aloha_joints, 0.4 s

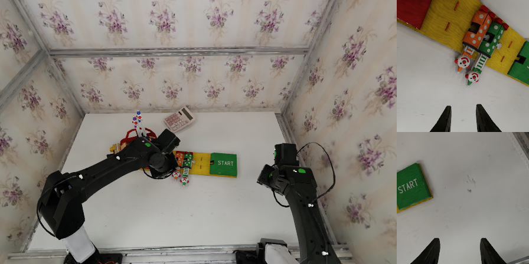R joints -7 61 55 -60 1 23, 237 -332 162, 42 -5 -91, -47 -87 -16, 50. L joints -42 102 85 -54 -2 -64, 303 43 130, 27 -18 -94, 33 -90 27, 30. Camera -126 -59 878, 65 -2 -76, -2 -100 1
[-0.726, 1.778, 1.476, -0.945, -0.042, -1.112, 0.32, -0.115, 1.061, 0.956, -1.049, 0.011, 0.408, 0.53]

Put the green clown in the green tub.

[-0.830, 1.933, 1.483, -0.770, -0.259, -0.862, 0.32, -0.115, 1.061, 0.956, -1.049, 0.011, 0.408, 0.53]
